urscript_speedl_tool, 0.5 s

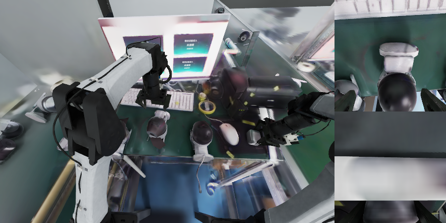R 399 512 239, -29 95 8, -26 0 -97, 62. L -66 406 341, -1 100 -1, 98 1 -19, 92. Camera 521, -2 79 62, 100 3 0

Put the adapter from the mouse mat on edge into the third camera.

speedl(in_tool([-0.062, 0.028, -0.063, 0.11, 0.38, -0.62]), a=5) # right
rq_move(198) # right
speedl(in_tool([-0.044, -0.143, -0.016, -0.02, -0.01, -0.60]), a=5) # left
rq_move(0) # left
